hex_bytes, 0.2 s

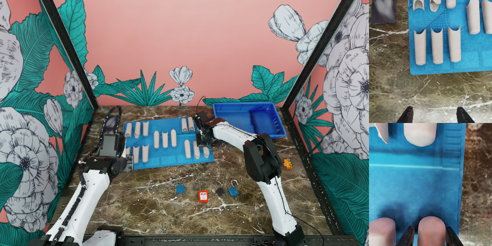R 112 874 582, -2 95 32, 99 -2 11, 33. L -235 737 399, -4 85 53, 100 1 6, 48. Camera 891, 1 77 64, 100 -1 0

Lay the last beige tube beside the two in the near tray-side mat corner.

80081080380280D8079468008008008008008007FF
